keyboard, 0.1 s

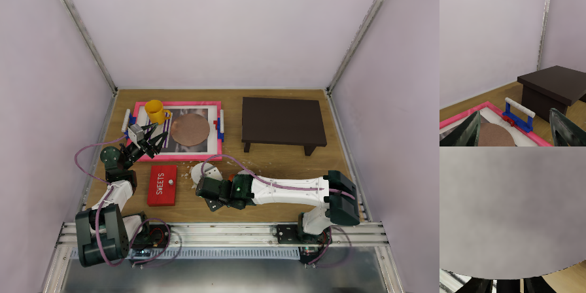R -21 825 287, -31 89 34, 84 9 53, 16. L -210 690 476, 71 -13 69, 69 -8 -72, 47. Camera 950, 0 86 51, 100 0 0

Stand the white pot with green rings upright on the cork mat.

R> a4 r19 w10 k3 j5 x16 L> x1
